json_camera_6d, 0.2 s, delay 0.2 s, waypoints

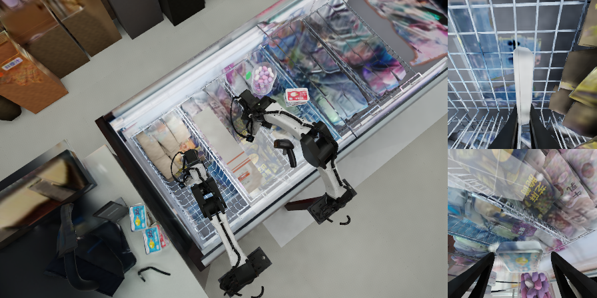R 150 -138 1256, 9 0 100, -94 -33 8, 87. L -122 138 1481, 1 23 97, -60 -78 19, 15. Camera 1620, 0 -23 -97
{"right": {"position": [0.150, -0.138, 1.256], "rotation": [-0.330, 0.944, 0.029, -0.940, -0.331, 0.084], "gripper": 0.087}, "left": {"position": [-0.122, 0.138, 1.481], "rotation": [-0.803, 0.581, -0.131, -0.596, -0.781, 0.188], "gripper": 0.015}}

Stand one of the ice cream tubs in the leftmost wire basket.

{"right": {"position": [0.150, -0.138, 1.256], "rotation": [-0.329, 0.944, 0.031, -0.940, -0.330, 0.088], "gripper": 0.084}, "left": {"position": [-0.121, 0.138, 1.481], "rotation": [-0.804, 0.581, -0.127, -0.594, -0.781, 0.190], "gripper": 0.014}}
